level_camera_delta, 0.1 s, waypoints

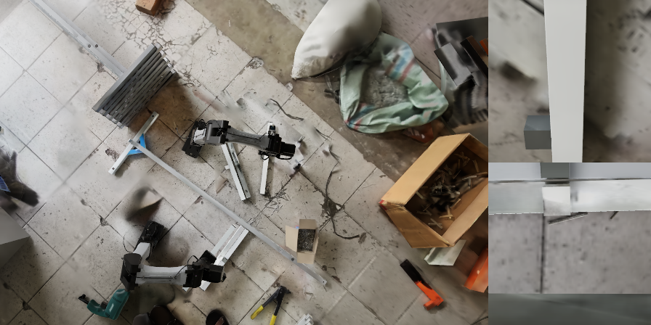R -189 1254 -403, 6 100 -6, -61 -1 -79, 17. L 110 1290 129, -1 100 0, 99 1 -13, 62. Camera 1392, -1 100 5, 100 1 0

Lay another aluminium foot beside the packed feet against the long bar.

R502550497504497501483 L500500501500501500501
